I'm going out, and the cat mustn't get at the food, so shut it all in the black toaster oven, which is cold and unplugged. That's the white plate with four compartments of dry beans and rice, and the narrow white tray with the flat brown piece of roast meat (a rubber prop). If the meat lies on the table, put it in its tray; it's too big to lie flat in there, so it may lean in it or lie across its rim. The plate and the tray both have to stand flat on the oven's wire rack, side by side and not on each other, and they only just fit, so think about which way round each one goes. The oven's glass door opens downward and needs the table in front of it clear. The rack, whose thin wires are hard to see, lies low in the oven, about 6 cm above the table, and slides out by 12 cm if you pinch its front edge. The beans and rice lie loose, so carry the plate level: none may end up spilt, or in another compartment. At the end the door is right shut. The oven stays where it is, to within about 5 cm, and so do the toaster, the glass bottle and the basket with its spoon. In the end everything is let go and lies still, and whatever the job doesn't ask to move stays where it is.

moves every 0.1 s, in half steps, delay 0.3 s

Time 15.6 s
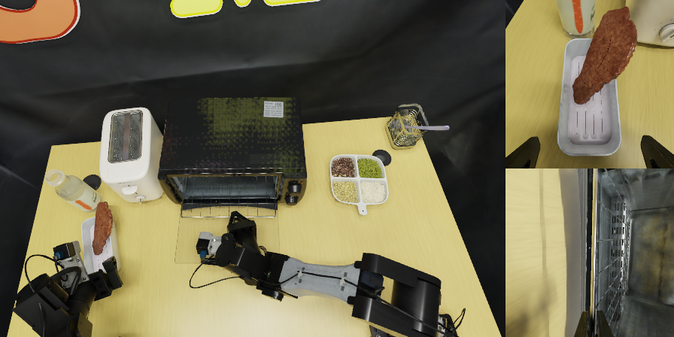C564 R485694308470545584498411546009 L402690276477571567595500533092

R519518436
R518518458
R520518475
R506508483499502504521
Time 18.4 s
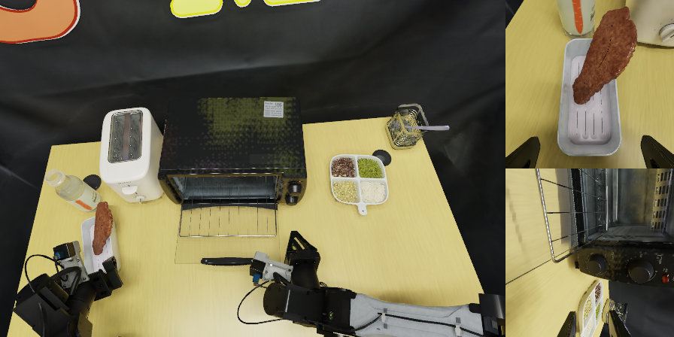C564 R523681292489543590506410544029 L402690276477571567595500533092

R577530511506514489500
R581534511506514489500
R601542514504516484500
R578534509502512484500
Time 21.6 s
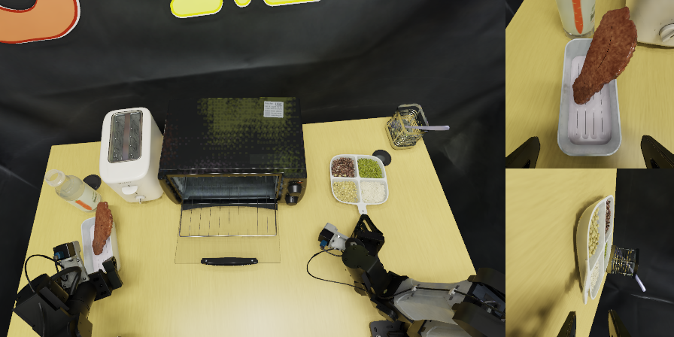C564 R572697307520537591506407536029 L402690276477571567595500533092

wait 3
R497498520502502502500 L497518506498498500500
R494496542505500505500 L492534511496496499500
R492498553505500505500 L494548513
R488502555 L498560512493498495500
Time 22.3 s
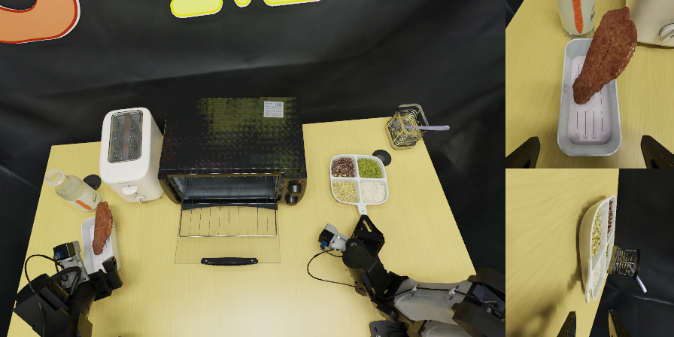C564 R573698307520537591505407537029 L402689276476570567595501533092

R488504555504494501500 L502558512495500495500
R490504555504494501500 L504556513495502495500
R488500539502494500490 L507540507495502495500
R484492526502492500490 L510524501495502495500
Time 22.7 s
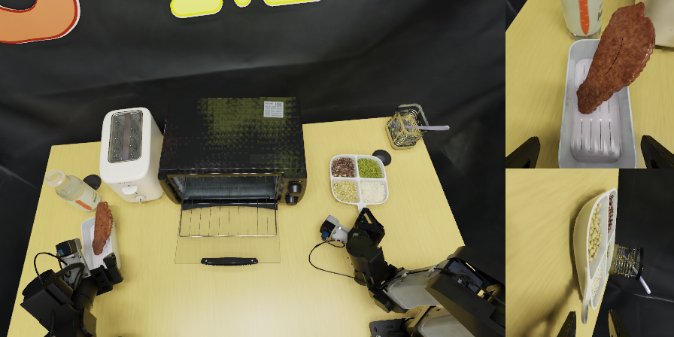C564 R575700313522536591508407535030 L399695279474569567594502535092

R489494509502494500487 L512506504499504496500
R496502499500496500492 L511498506503506496500
R498502498500498500491 L511500506503506496466
R498500498500498500495 L509500505502506498466
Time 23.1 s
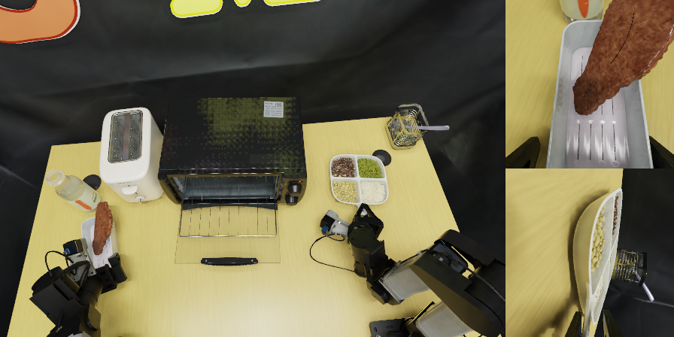C564 R575702317521537590505407537018 L399701280475571565594502535092

R498496502502500502491 L511500506500506498484
R496496501502500502494 L511500506500506498487
R496498501502500502495 L509500505500504498487
L507500505500504498487
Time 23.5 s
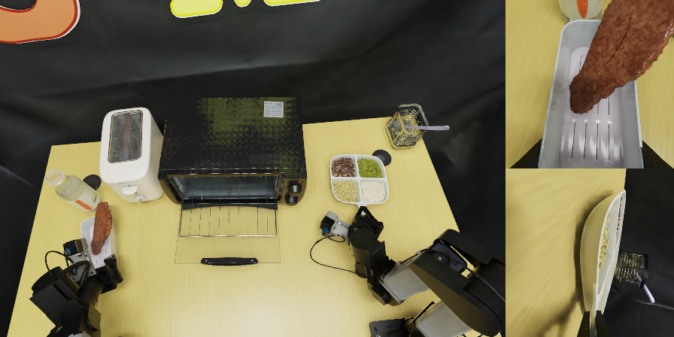C564 R575703317520538590504408538006 L399701280475571566594501534072

R498480500510500499500 L503464508502502500490
R499462496521502495496 L496428512504500503490
R501442492521502493496 L504406513505502505490
R502428488519504491497 L508390517511506508490
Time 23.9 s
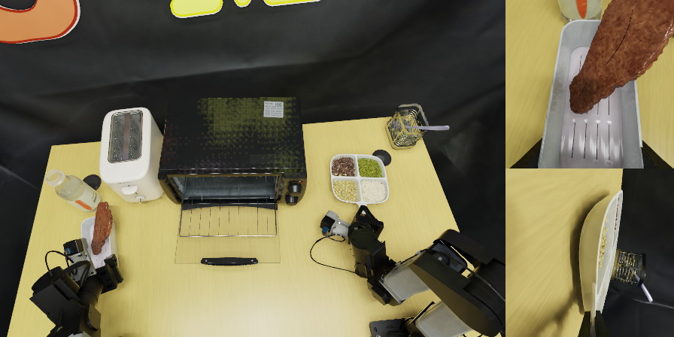C564 R575701317520536591505407536005 L400701280476572565594501534072

R496398497522506501497 L526392518515512510490
R490380503525508510497 L543404512515516510490
R487380506524508514497 L551420507513518508490
R487388506520506513497 L556432504511520506490
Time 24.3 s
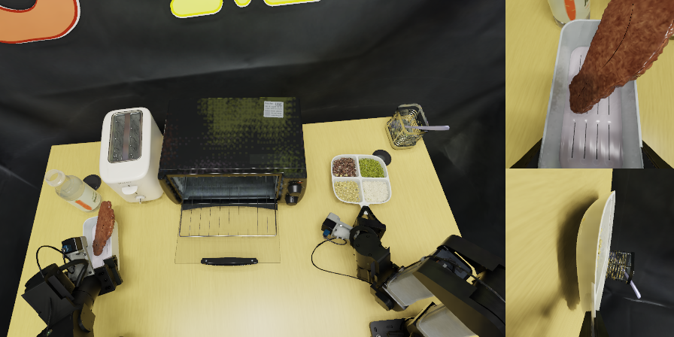C564 R575698315520532593501405532004 L403695278480575563595500531072

R490398503517504510497 L560440502510522503490
R492410497515502508497 L561446500510522501490
R488392498517502510497 L556440502510518501490
R484374500518504513497 L554434504512516502490
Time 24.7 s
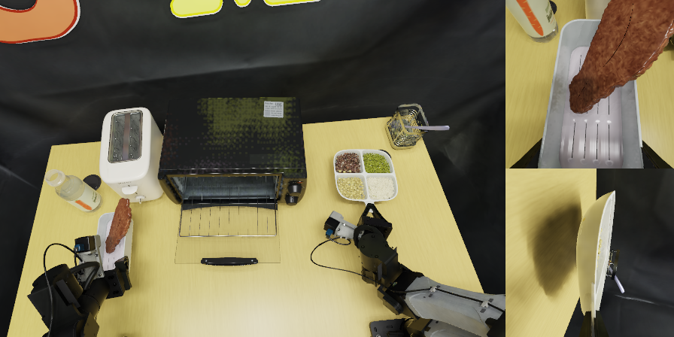C564 R575686313520531593498405532004 L415687277490574566599500515072

R483376506522504517497 L533436507512508502490
R485368504525506520497 L509446509512498502490
R488370498520506515497 L493458509510492503490
R490384499520508515497 L491462509510492503490
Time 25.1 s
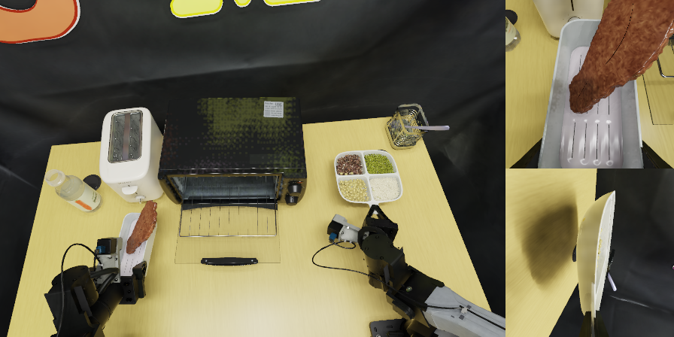C564 R574679310518533593494406535004 L427683275502574568600499498072

R486374496524508519497 L491462509510494503490
R485372490520506517497 L491462509510494503490
R487384490520506517497 L491462509510494503490
R478378487523506521497 L493468509510496501490
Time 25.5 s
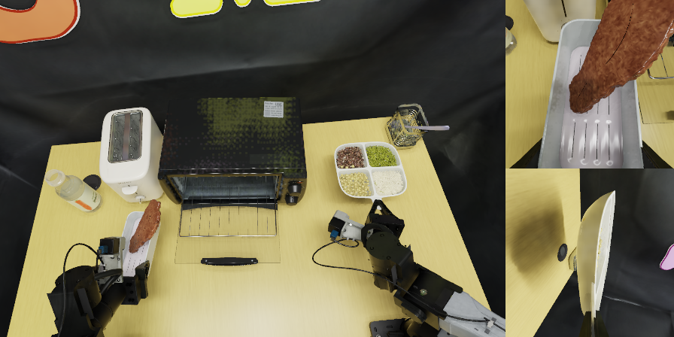C564 R572668309517533593494406534004 L429682275503573568600499497072

R469382477520506519497 L495482505506496501490
R475396480520508519497 L498492502
R465402479521510521497 L498496502
R456416472518508519497
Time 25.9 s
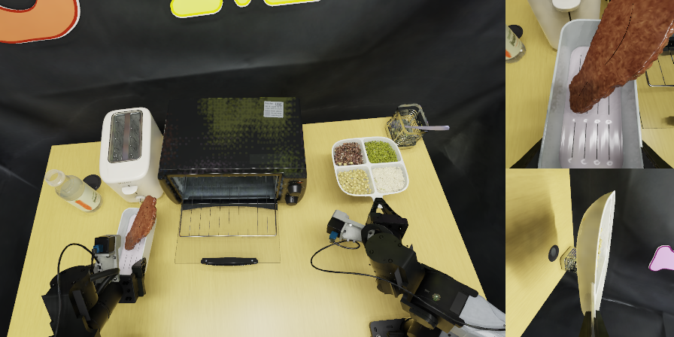C564 R568658306514533593492406534004 L428678276501571570600500499072

R448420468518506519497
R442424470521508525497
R438430469520510527497
R438438469520508527497
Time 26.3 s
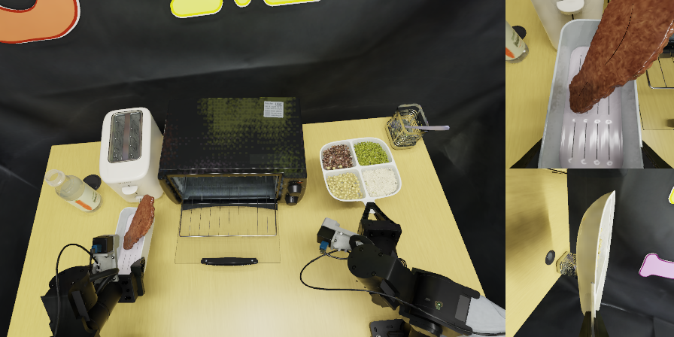C564 R559652301510533594488407534004 L427677276500571571600500501072

R430442468522506531497
R416450464518500533497
R414456464514498530497
R416460464514498532497
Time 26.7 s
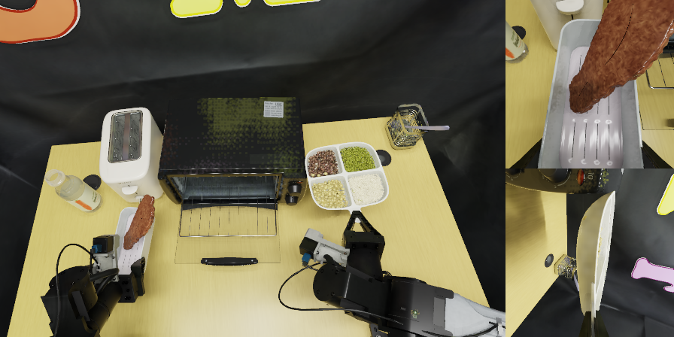C564 R551649296511531594486407533004 L428677276500571571600500500072

R416460464514498530497
R416460466514498528497
R414460464514498528497
R412460463514496528497
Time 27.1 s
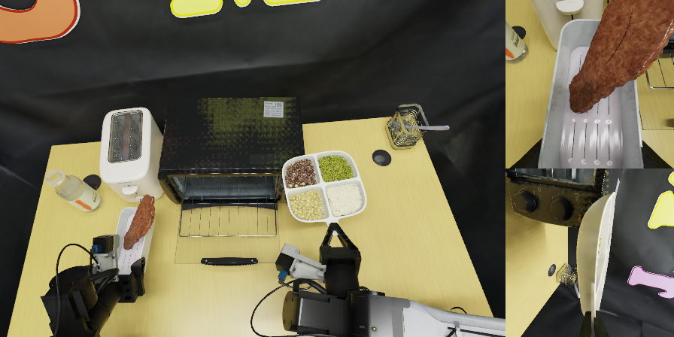C564 R537648289506532595486406532004 L428677276500571571600500500072

R412460463516494531497
R412466465516494529497
R412472465515494524497
R414478468515494522497
